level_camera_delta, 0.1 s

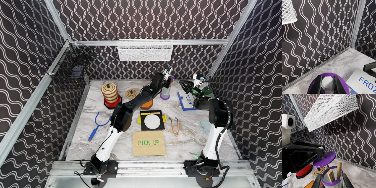R 286 661 639, -76 -19 62, 53 38 76, 27. L 198 642 672, 62 17 77, 78 0 -63, 18. Camera 879, -1 78 62, 100 1 0

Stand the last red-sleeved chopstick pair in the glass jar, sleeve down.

R500500500500500500501 L501536502500500500496
